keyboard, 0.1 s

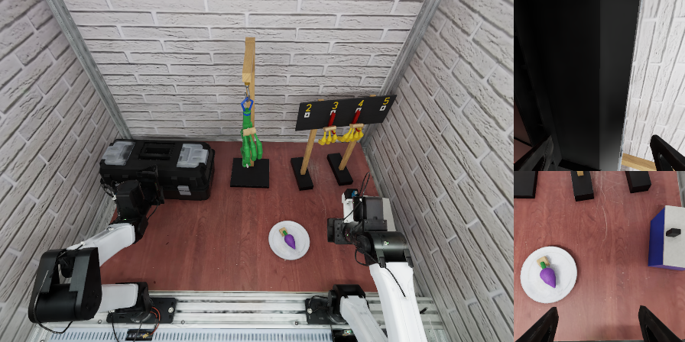R 269 694 333, 1 82 57, 100 -1 -1, 77. L -354 735 540, 1 30 95, -1 -95 30, 92. Camera 904, 1 79 62, 100 -1 0

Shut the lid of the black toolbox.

L> r1 s1
